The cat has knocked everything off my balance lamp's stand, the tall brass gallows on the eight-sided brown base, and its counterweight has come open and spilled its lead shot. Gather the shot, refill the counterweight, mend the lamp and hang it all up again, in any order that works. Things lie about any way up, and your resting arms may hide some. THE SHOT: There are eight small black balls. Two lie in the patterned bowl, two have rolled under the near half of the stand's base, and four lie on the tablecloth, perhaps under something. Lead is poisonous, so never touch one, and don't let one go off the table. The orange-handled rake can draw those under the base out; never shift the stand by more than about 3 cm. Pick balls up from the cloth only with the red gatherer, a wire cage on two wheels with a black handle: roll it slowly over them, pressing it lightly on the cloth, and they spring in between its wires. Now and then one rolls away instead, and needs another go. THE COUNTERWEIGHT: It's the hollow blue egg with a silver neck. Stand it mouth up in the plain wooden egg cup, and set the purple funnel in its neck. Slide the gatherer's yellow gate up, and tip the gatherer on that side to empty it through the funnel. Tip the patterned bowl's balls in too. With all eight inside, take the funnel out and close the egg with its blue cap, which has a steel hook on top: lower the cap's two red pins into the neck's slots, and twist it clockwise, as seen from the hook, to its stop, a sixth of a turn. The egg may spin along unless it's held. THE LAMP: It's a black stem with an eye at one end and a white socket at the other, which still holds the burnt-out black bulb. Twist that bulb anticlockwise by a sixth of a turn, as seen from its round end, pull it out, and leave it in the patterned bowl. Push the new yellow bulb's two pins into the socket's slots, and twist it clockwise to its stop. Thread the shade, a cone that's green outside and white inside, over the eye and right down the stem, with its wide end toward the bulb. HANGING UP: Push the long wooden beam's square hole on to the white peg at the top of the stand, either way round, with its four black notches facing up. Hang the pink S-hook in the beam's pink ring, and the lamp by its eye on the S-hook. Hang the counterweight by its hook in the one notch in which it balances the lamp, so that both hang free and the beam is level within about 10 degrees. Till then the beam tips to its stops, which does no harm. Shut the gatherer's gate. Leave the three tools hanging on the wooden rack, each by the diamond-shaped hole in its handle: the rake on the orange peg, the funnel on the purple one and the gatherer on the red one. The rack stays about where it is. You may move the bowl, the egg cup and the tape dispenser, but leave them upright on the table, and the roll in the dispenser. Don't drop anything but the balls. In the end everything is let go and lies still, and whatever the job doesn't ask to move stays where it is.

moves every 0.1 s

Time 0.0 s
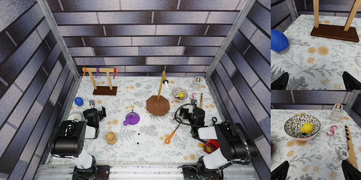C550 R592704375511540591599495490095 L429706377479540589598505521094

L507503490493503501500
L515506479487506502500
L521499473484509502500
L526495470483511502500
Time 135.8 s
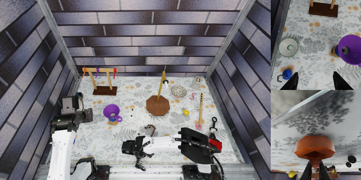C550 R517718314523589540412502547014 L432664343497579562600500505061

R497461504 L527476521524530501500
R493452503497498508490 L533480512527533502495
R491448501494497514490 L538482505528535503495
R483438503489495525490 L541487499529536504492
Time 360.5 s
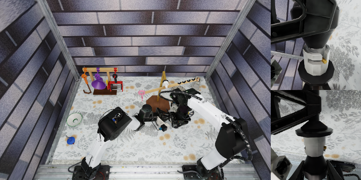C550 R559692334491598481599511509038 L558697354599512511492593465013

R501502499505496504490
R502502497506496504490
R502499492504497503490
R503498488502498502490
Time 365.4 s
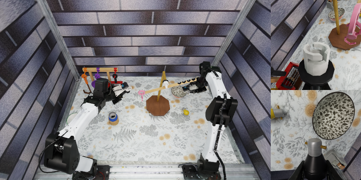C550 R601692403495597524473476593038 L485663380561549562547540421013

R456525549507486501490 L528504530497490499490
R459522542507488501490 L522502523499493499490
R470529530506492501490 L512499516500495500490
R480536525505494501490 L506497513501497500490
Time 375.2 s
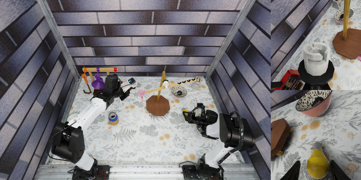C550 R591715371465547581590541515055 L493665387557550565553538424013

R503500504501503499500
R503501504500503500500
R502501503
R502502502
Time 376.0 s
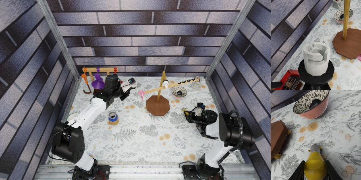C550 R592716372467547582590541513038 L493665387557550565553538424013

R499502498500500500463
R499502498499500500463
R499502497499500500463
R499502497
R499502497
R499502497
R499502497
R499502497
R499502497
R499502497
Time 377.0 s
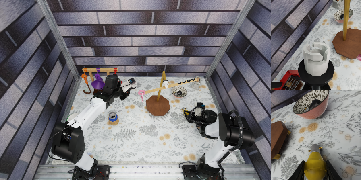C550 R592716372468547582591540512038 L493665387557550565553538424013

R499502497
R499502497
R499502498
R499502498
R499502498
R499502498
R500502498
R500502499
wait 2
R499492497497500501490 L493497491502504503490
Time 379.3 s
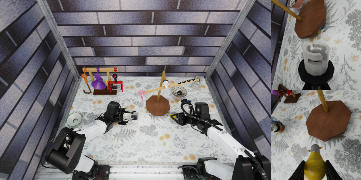C550 R556692350438562549578544544038 L496701360564558550503563422013

R449481488500479498490 L552510524513506507490
R459486506500483499490 L552500530512504505490
R465491517501486500490 L548492531512503503490
R473493524503492501490 L533492525509501501490
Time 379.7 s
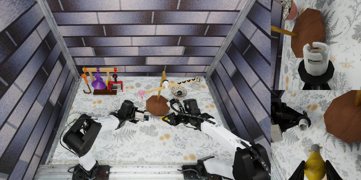C550 R543692348433567532571546553038 L514704366566558548492569428013

R477491524506496502490 L523496518506500501490
R483486521508498504490 L510499511504498501490
R488481522510500504490 L503500508503498501490
R492479521510500504490 L499499506502497501490
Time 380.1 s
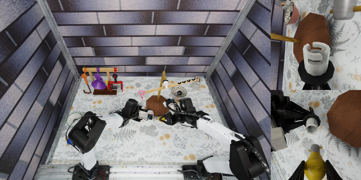C550 R540694349433568529570546555038 L518704368566557549491571430013

R493480520509500504490 L498499507502497501490
R493481519509500504490 L499498507502498501490
R493481518509500504490 L499499506
R494483516508500504490 L499499505
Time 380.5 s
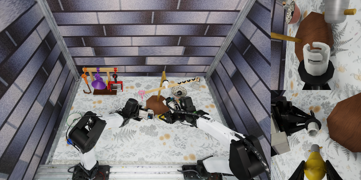C550 R539692351432565532569545557038 L518703369566557550491571431013

R496488511505500503490 L498501503
R498494506
R499499501
hold
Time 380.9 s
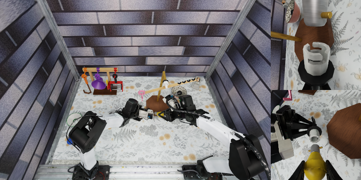C550 R538689354431563535569544558038 L518703369565557551491572431013

hold
R500501498
R500501498
R500501498
R500501498
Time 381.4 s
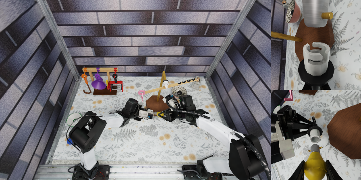C550 R538689354430563534568544558038 L518703369565557551491572431013

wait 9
R497502501498500501490
R495503503498500503490
R495502504498500503490
R494502506498500503490
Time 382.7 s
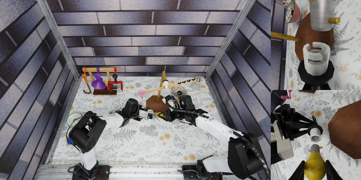C550 R537691353429563532568547556038 L518703369565557551491572431013

R494501508499500503490
R494500509500500503490
R494498510501500503490
R494495510502500503490
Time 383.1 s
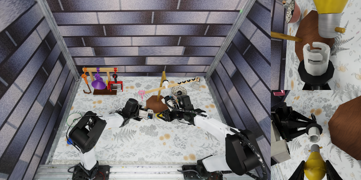C550 R537693354429563530567550554038 L518703369565557551491572431013

R495494510502500503490
R495493509503500503490
R496493508503500502490
R496493507503500502490
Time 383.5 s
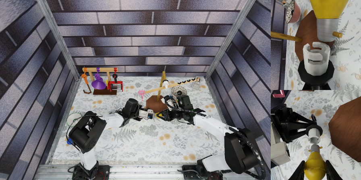C550 R536693354428563530567551554038 L518703369565557551491572431013

R497494507503500501490
R497494507503500501490
R498494506503500501490
R498496504
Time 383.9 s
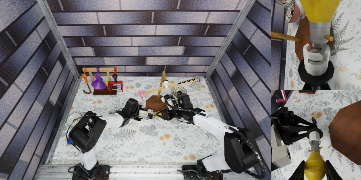C550 R536692356427561531566551555038 L518703369565557551491572431013

R499498502
hold
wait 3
R499502500
R498503501499500499490
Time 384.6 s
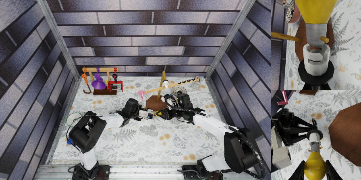C550 R535692356427561532566551555038 L518703369565557551491572431013

R496503503
R494502504
R494503504
R494503504
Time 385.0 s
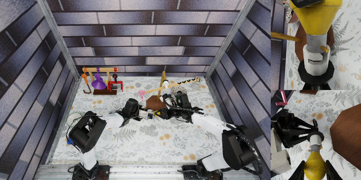C550 R533692357427561530566551555038 L518703369565557551491572431013

R494504505
R494503505501501500490
R493504505
R493504505
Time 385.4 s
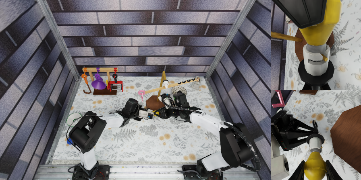C550 R532694359427561530566552555038 L518703369565557551491572431013

R495503504
R497502502
hold
hold
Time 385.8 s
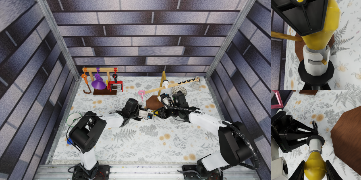C550 R531694359427561531566552555038 L518703369565557551491572431013

R499501499494503504490
R499502497487505509490
R500503497481508512490
R500503495478508514490
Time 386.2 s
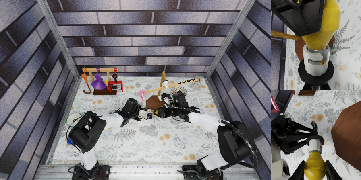C550 R530694360425559529565561545038 L517704370565557551492572431013

R499502493477509515490 L502499499
R499502493477509515490 L502499499
R500502494477509515490 L502499499
R500502494477509516490 L502499499
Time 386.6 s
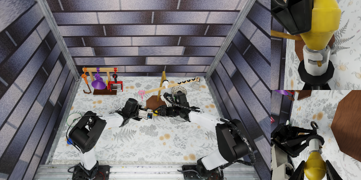C550 R531694360421555526560576524038 L517704370565557551492572431013

R500502494477509516490 L501499499
R500502494478509516490 L501499499
R500501494478509516490
R500501494478509516490
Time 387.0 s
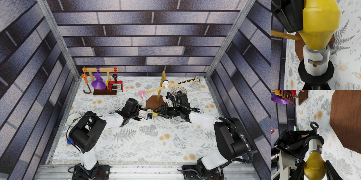C550 R531695360416549525551586501038 L517704370565557551492572431013

R499501494478509516490
R499501494478509516490
R499501495478509515490
R499500496479509515490
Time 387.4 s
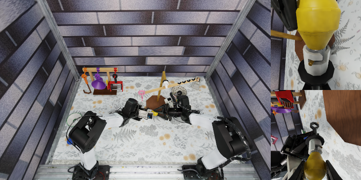C550 R531695360413542526537590478038 L517704370565557551492572431013

R500500497482508513490
R500500497485507511490
R501500497489505509490 L502499499
R500499497490503507490 L502498500
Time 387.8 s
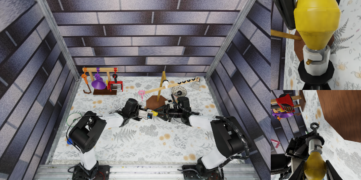C550 R531695360412538527530590469038 L517704369564558551491571430013

R500498497492502506490 L502497500
R500498497493501505490 L502497500
R500498497494501504490 L502497500
R500498496494501504490 L502497500
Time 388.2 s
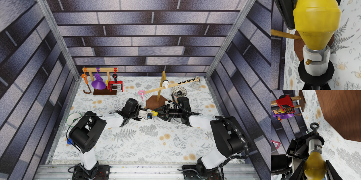C550 R531695360412538527528590466038 L517704370564558551491571430013

R500498496495501504490 L502497500
R500498496496500503490 L502497500
R500498497497499502490 L502497500
R499498497 L502497500
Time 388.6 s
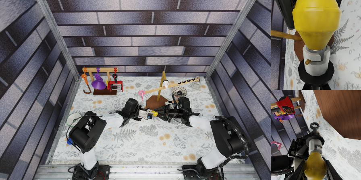C550 R531695359411537527525589462038 L517704369564557551491571430014

R499498498 L501498500
R499499498 L501498500
R499499498
R499499498
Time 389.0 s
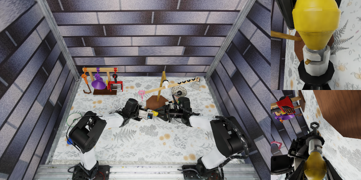C550 R531695359411536527525589462038 L517704369565557550491571430014

hold
hold
hold
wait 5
L500499501501499499522
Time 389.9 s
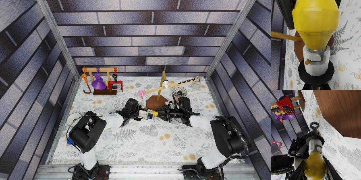C550 R531695359411536526525589461038 L518704369565557550491571431015

L500499501501499499522
L499500501500499500518
R500500503503501499490 L496505499
R500500503503501499490 L496505499
R500500503503501499490 L496504499
R500500503503501499490 L496505499
R501500503503501499490 L497505499
R501500503 L497504499
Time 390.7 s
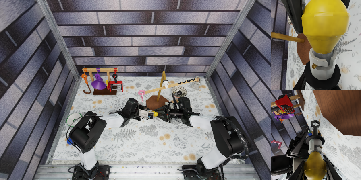C550 R531695359410536525524588460038 L518702370566555552492573432034

R500500503 L497504499
R500500502 L497504499
R501501502 L497504499
R502502502 L497503499
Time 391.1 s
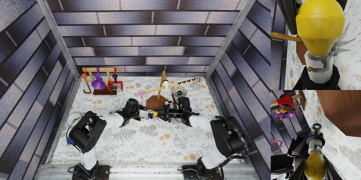C550 R530694359410535526524589462038 L518703369565556551492572431034

R503503501 L498503500
R503503500 L498502500
R502502500 L498502500
R502502500 L499501501
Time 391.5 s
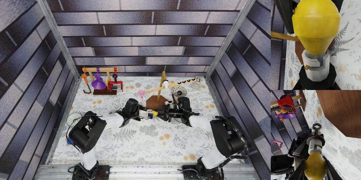C550 R531695359410536526525589463038 L518703369565557551492572431034

R502502499 L499501501
R501502499
R501502499
R501502498
R501502498
R500502498
hold
